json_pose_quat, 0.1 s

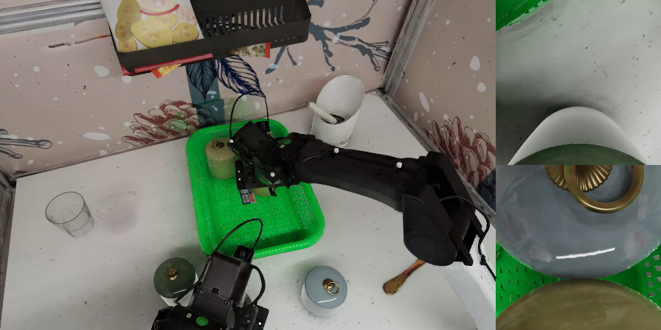R 513 -59 60, 53 -12 -84, -21 -98 1, 86. L 234 109 64, 29 -24 -92, -64 -77 0, 80. Camera 68 131 717, 58 -19 -79, -32 -95 0
{"right": {"position": [0.513, -0.059, 0.060], "rotation": [0.035, 0.953, -0.101, 0.284], "gripper": 0.086}, "left": {"position": [0.234, 0.109, 0.064], "rotation": [0.064, 0.922, -0.335, 0.183], "gripper": 0.080}}

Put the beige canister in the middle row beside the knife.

{"right": {"gripper": 0.063}, "left": {"position": [0.233, 0.110, 0.062], "rotation": [0.062, 0.923, -0.336, 0.179], "gripper": 0.087}}
